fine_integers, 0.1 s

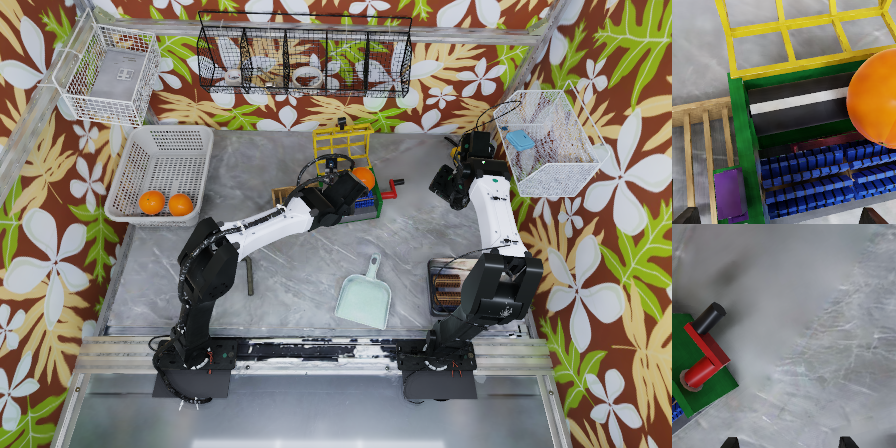R 387 -320 188, 43 10 -90, -44 -84 -31, 45. L 397 -33 150, 73 -2 -69, -4 -100 -1, 75. Camera -161 -26 981, 49 -2 -87, 0 -100 2
38692,-32028,18801,-27574,7646,-5860,4540,39679,-3258,14955,28769,-636,12426,7534

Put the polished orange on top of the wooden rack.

38679,-32013,18815,-27567,7638,-5839,4626,41055,-6937,17556,27172,-3827,12479,9102
